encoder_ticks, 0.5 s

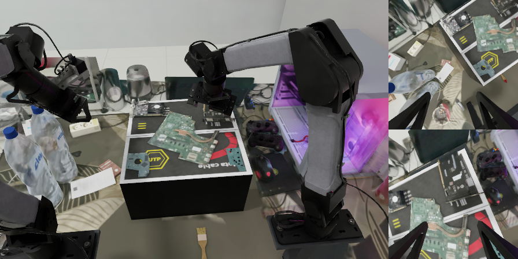R joints 34 107 79 -39 18 54, 384 -107 304, 46 -5 -89, -37 -92 -14, 91. L joints 1 74 63 -56 17 33, 292 274 386, 38 -26 -89, -57 -82 0, 86. Camera -266 8 820, 73 -7 -68, -9 -100 0
2437,3270,2951,1599,2253,2663,91,2063,2885,2767,1411,2237,2422,86

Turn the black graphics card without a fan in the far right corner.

2345,3424,3098,1656,2247,2443,92,2063,2885,2767,1411,2237,2422,86
